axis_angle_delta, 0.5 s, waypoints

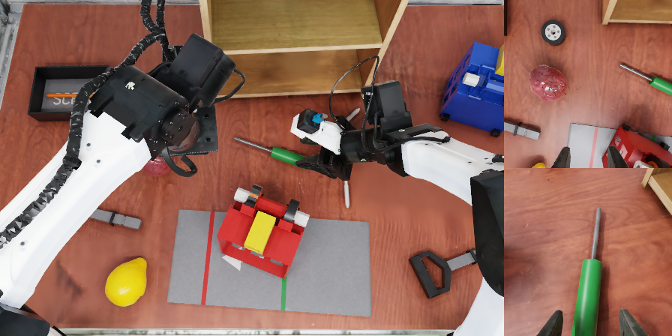R 380 -81 48, 19 74 -64, 97 -25 0, 45. L 335 119 211, 36 3 -93, 8 -100 0, 30. Camera 22 22 855, 37 0 -93, 0 -100 0

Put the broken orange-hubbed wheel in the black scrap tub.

right position: 0.0 0.0 0.0; rotation: 0.47 -0.75 0.47 0.1; gripper: 4.6
left position: -7.1 -8.4 -1.9; rotation: 0.02 0.24 -0.97 22.1; gripper: 2.8
